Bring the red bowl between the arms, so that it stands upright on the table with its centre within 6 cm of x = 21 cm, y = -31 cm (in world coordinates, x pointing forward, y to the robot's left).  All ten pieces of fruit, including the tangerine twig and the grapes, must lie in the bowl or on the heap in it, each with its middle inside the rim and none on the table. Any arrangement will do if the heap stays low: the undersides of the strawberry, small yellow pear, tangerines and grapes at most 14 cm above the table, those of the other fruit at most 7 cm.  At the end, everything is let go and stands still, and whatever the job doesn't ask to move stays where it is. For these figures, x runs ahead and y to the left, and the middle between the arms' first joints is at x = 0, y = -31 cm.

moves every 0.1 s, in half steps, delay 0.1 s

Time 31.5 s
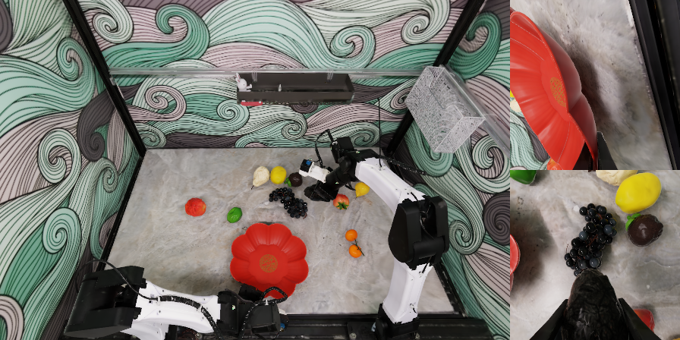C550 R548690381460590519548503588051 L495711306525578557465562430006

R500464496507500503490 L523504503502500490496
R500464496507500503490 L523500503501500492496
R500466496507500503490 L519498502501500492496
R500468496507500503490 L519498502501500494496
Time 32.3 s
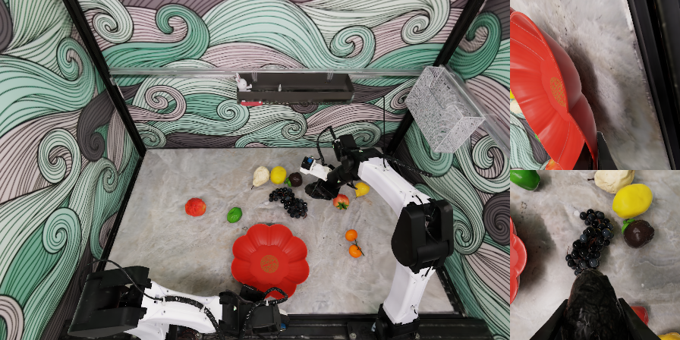C550 R548686381459589522548500588051 L496712306525578557466562430006

R499496497 L517498501501500494496
R499496497 L516498503501500494496
R499496497 L514498502
R499496497 L514496502
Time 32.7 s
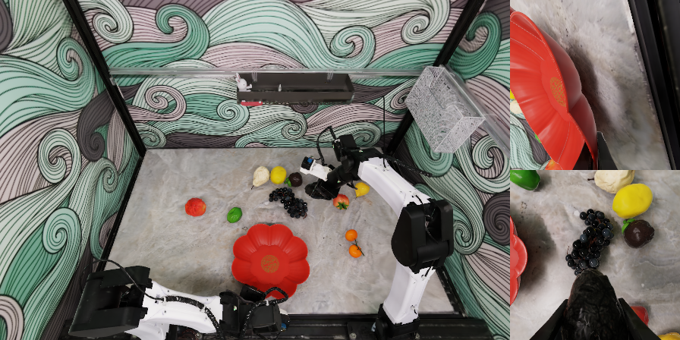C550 R548686381460589522548500588051 L496712306526578557466563430006

R498494499 L513496501
R498494499 L513496501
R498496499 L513496501
R498496499 L513496501
R498496499 L513496501
R498496499 L513496501
R498496499 L511498500
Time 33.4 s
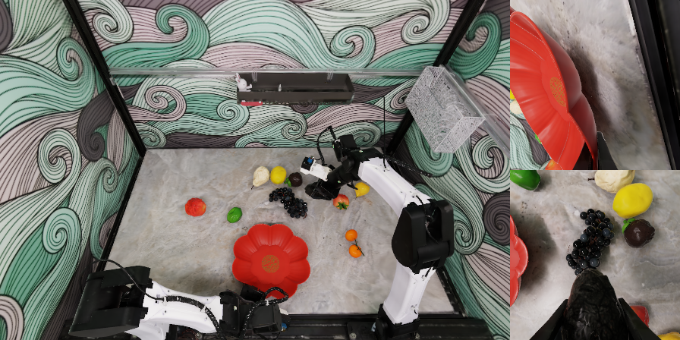C550 R548686381459589522548500588051 L497712306526578557467563430006

R498496499 L508498501
R498496499 L506496501
L504496502
L504496502
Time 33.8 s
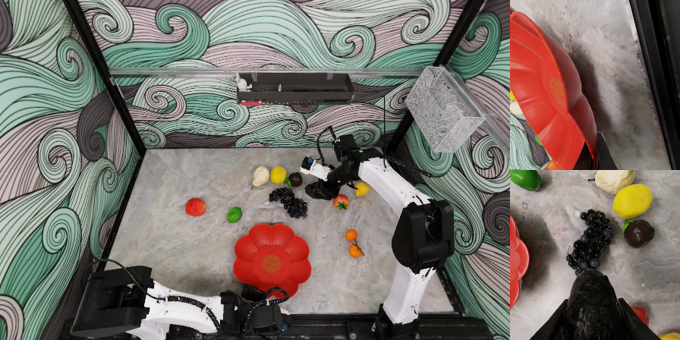C550 R547686381459589522548500588051 L497712306527577557467563430006

L504496502
L504496502
R495500496 L504496502501500498532
R491502492 L504496502501500498532
R480506480 L502498501500500500522
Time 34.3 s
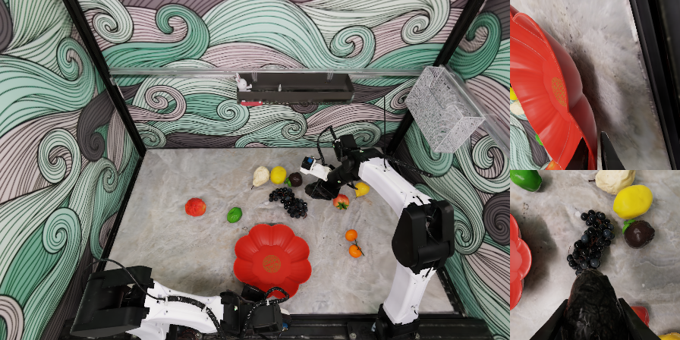C550 R547686380459589522548500588051 L498712306528577557468564430025

R470508474
R460510467 L494488493
R457508468 L490476487
R463508475505502498490 L483452473
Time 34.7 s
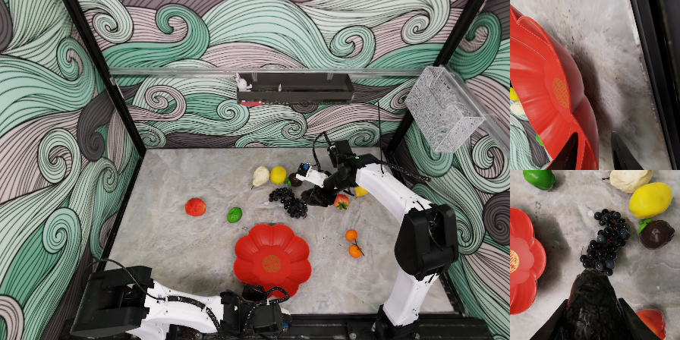C550 R542687373458589519546503589051 L498712306528577557468564430036

R469508482505504498490 L480428461
R476508490506506496490 L475424458
R475512487506506496490 L457428483497492503500
R472510483506506496490 L437434509493486506500
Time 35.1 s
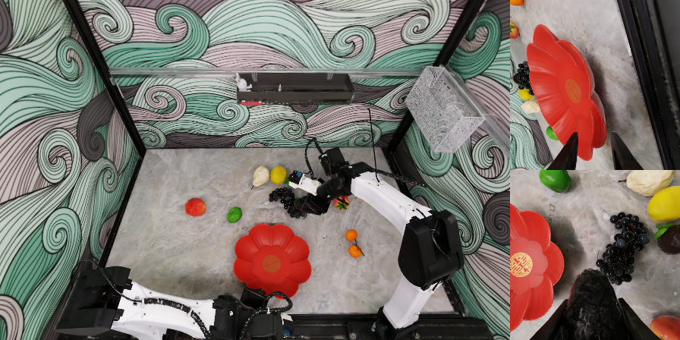C550 R537688367458589518546503589051 L499701300532576556469565430036

R476508490505504498490 L437446518492486508500
R479506493507504499490 L436464537488484503500
R480508496507506499490 L437484549483484504500
R478510490508506497490 L432494560479484502500
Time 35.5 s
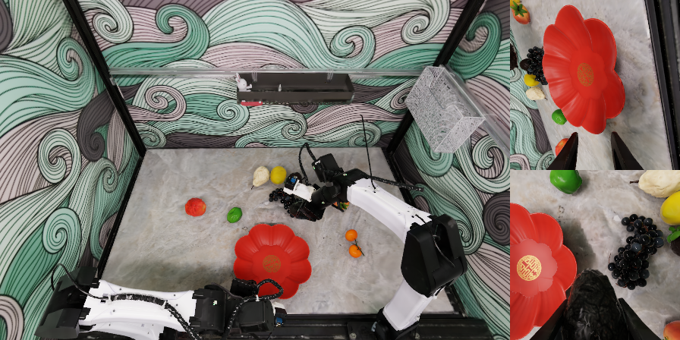C550 R532690363458589518546503589051 L492692306530577557477564426036

R480506496508504497490 L449502537481494505500
R482506496508504497490 L451510531478500506500
R484508497507504499490 L452514534476500505500
R479510493505504498490 L444510548476494500500
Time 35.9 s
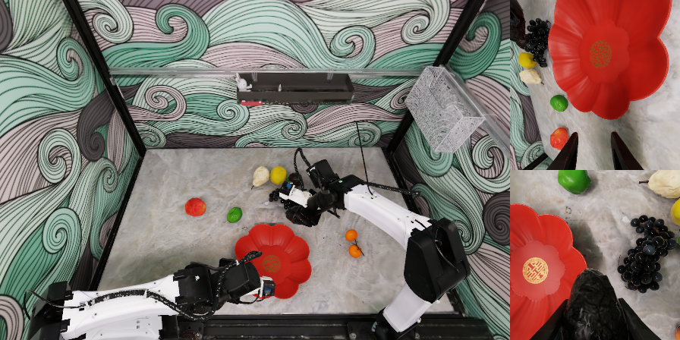C550 R529691359458589519546503589051 L484689317525580555488559420036

R482508496505504498490 L462508527478500499500
R479508497507504499490 L469504526478504495500
R482510496508506497490 L473498532477504492500
R478512490508504497490 L466492548476498490500
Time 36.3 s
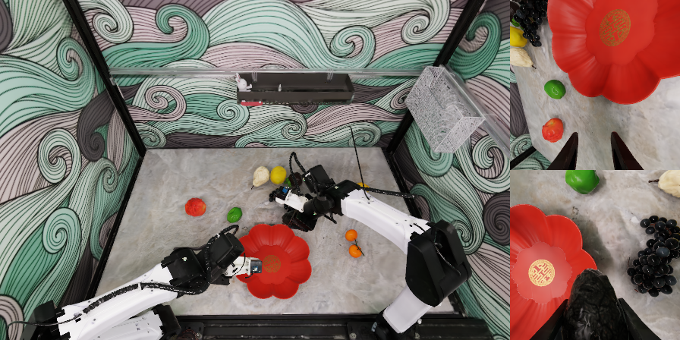C550 R526692355458589518546503589051 L474690326520584550496552415036

R482508496507504499490 L483488534482502490500
R483510499507504499490 L487488534481504488500
R480512500507506499490 L483490538480502487500
R476514494507506499490 L472486553478496486500
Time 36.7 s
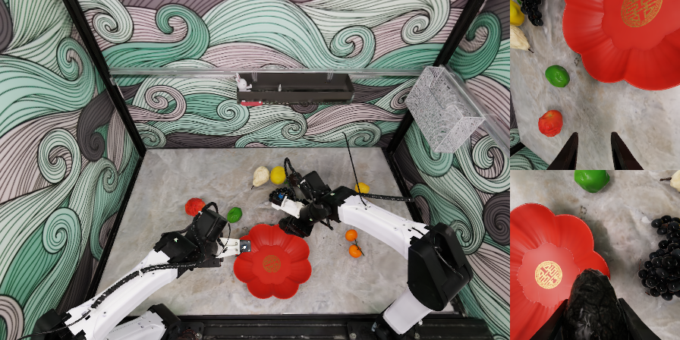C550 R523694352458589518546503589051 L467689336519587545505545411036

R479512497507504499490 L485488535481500488500
R482512501509504500490 L488490532480502485500
R481512503509506500490 L483494534479500484500
R479518497509504500490 L469494550476494485500
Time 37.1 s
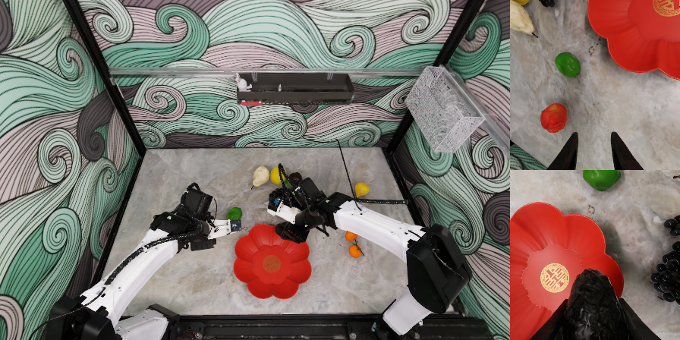C550 R520697348458589518546504589051 L461688346519589540514538409036

R480514500509504500490 L483494534480498485500
R481516503509504500490 L486498531480498485500
R482518505509506500490 L481502533479496484500
R479522502509504500490 L470504548475492482500
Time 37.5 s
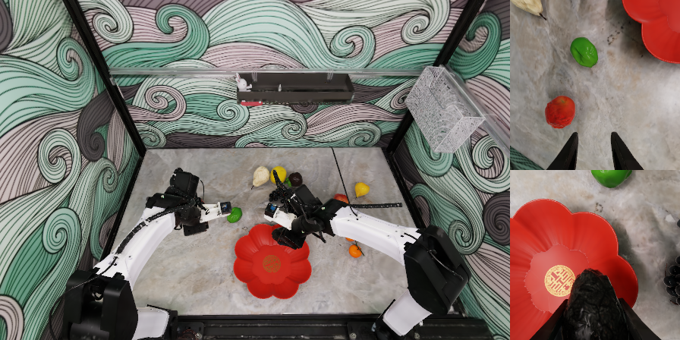C550 R517700345459589518546503589051 L454688356520591535522531407036

R483520504509504500490 L480504535479494484500
R485524509509504500490 L485508530479496482500
R488530512509506500490 L485512530478494481500
R486538511507504499490 L474516543476490481500
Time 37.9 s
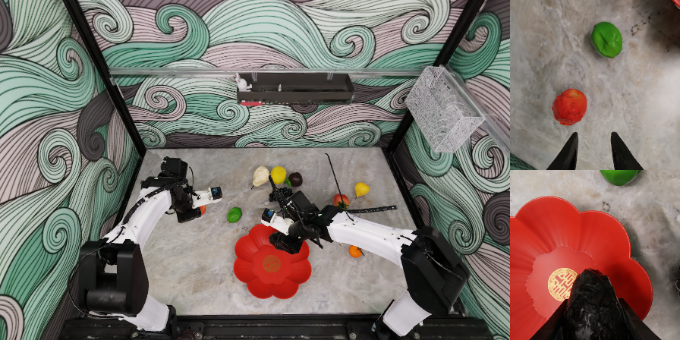C550 R515702343458589519546503589051 L447689366521593530530523407036

R489536510505504498490 L482514531479492484500
R490536513505504498490 L489516519479494482500
R495538515505504498490 L495516511481496483500
R495540515506504496490 L494518513481496483500
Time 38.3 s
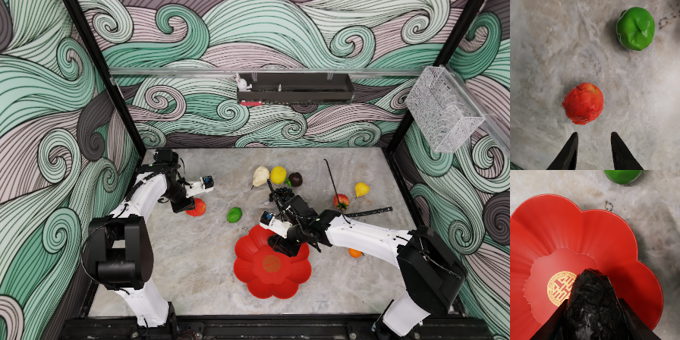C550 R514705342457588520546503589051 L441693375522594525538515409036

R495540515504504495490 L496518509483496484500
R495536515504502495490 L501514503483496484500
R497532516504502495490 L507510499485498485500
R498528514504502495490 L511504494487500485500
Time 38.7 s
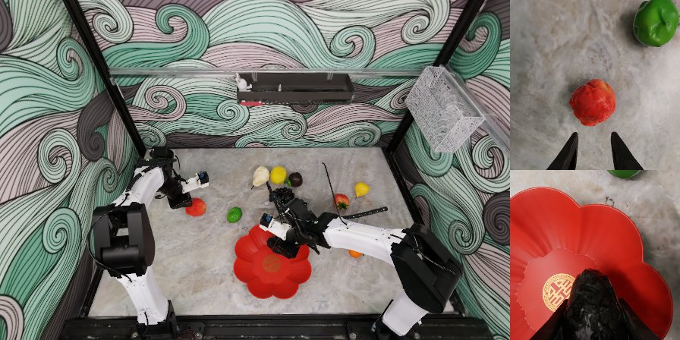C550 R513708342457588520547502588051 L437696379524595522542510410036

R499526513504502495490 L512506492489500486500
R499528513504502495490 L510506491488498488500
R501530512504502495490 L510508493488498488500
R501530512504502495490 L508508497487498485500
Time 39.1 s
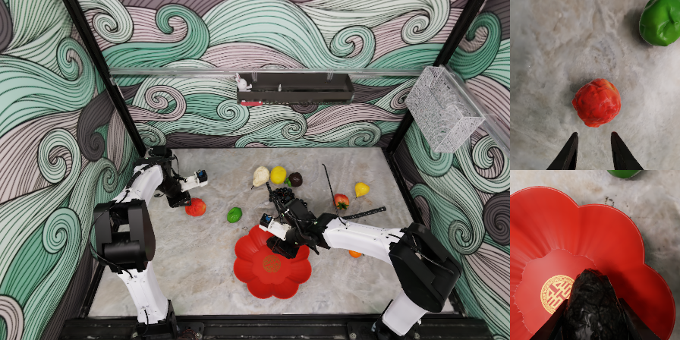C550 R513709343457588521547502588051 L436697380524595521543509410036

R501530512504502495490 L509508495487498485500
R499526513504502495490 L511504490489498486500
R499524513502502495490 L515502485490500489500
R499522513502502495490 L521500483490500489500
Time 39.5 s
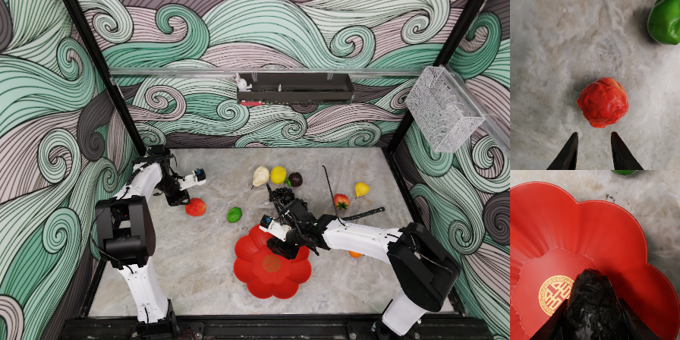C550 R513710343457588521547502588051 L434698382525595520544507411036

R501522512502502495490 L521500483490500489500
R499520513504502495490 L521500483490500489500
R499520513504502495490 L521500483490500487500
R499520513504502495490 L521500483490500487500
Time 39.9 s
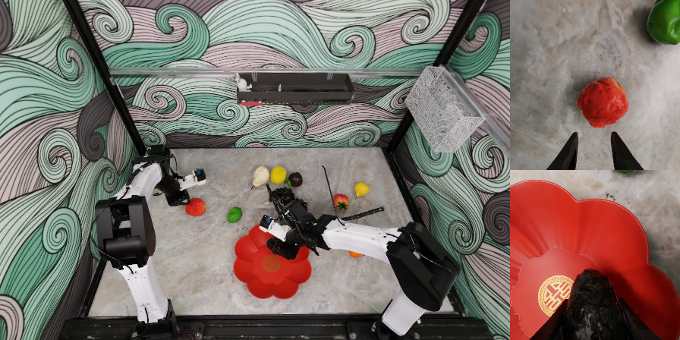C550 R513710343457588521547502588051 L434698382525595520544507411036

R500520511504502495490 L517498486491500490500
R501520512502502495490 L514500489493500490500
R500516509 L513500490492500492500
R500514509 L513500490492500492500
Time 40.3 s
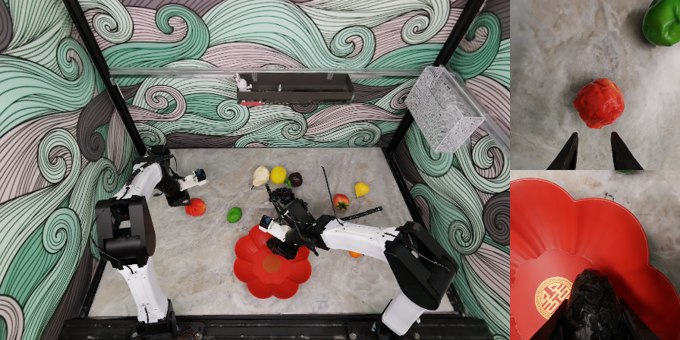C550 R513711343458588521547501588051 L435698381526595518544505410036

R500512509 L513500490492500492500
R500512509 L513500490494500493500
R500510509 L513500490494500493500
R500510509 L513500490494500493500
R500510509 L513500490492500492500
R500510509 L513500490492500492500
R500510509 L513500490494500493500
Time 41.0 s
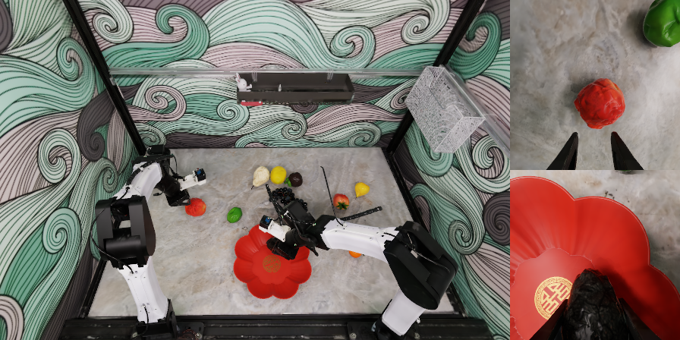C550 R513712343458588521547501588051 L435698382526595519544505411036

R499508508 L513502490494500493500
R497502507 L514502489494500493500
R497498507 L514502489492500492500
R495496507 L515502487492500492500
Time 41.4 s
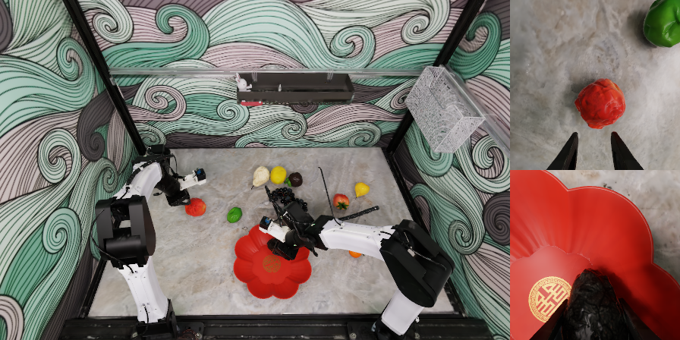C550 R514713343460589521547501588051 L435698382526595519544505411036

R496496505 L515502487492500492500
R496496505 L514502489492500492500
R496496505 L514502489492500492500
R496496505502500501514 L514502489492500492540
R496496505502500501513 L514502489492500492540
R496496505502500501512 L514502489494500493539
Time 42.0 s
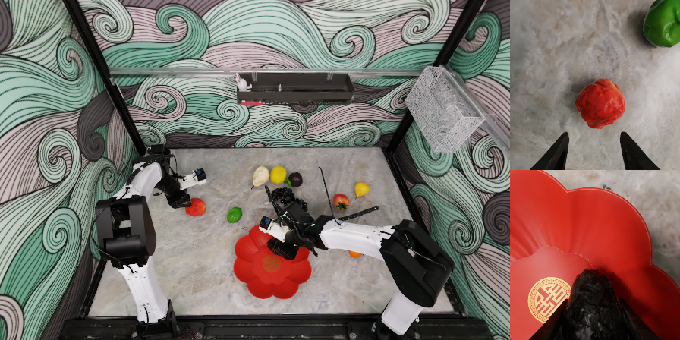C550 R514713344460589521548500588057 L435698382527595518544505410065

R496496505 L513502490494500493519
R496496505 L512500492496500494510
R497496503 L510500491496500494500
R497496503 L510500493496500494500
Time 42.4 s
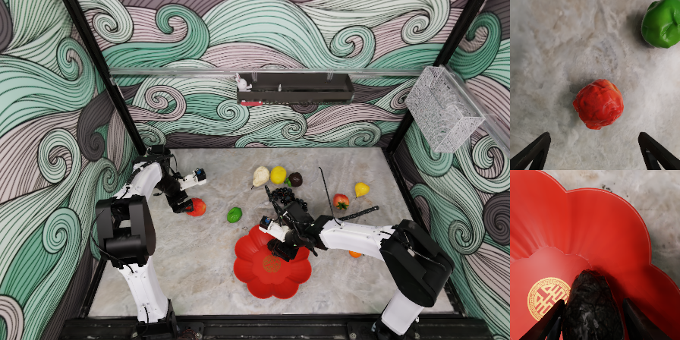C550 R514713344460589522548500588063 L435698381527595518544504410093

R497496503 L510500491496500494500
R497484501 L510502493496500494500
R497470501 L510506493496500494500
R502444501500506500500 L511510494495500496500
R509420500498514499500 L512516492495500496500
R514412497498516499500 L512518492493500495500
